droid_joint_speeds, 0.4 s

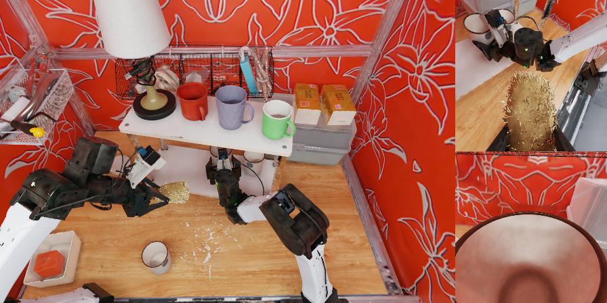R joints 40 116 58 50 33 4, 463 -33 142, 99 12 -12, 12 -99 2, 73. L joints -30 67 89 -71 26 10, 202 108 329, 29 -68 -68, -79 -56 23, 39. Camera -126 -55 882, 64 0 -76, -1 -100 -1

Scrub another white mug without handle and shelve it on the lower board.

[0.00, 0.10, -0.03, 0.13, -0.01, -0.02, 0.34, 0.00, 0.00, 0.00, 0.00, 0.00, -0.01, 0.69]
